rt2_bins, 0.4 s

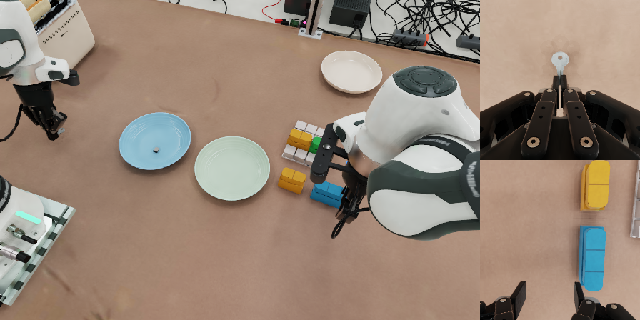R 243 -200 107, 0 0 -100, 99 -10 0, 58. L 242 586 39, -26 1 -96, -6 -100 0, 5. Camera -98 -70 719, 52 17 -84, 31 -95 0

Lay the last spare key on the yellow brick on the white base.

0 128 128 128 128 128 128 88 147 86 134 126 124 100 254
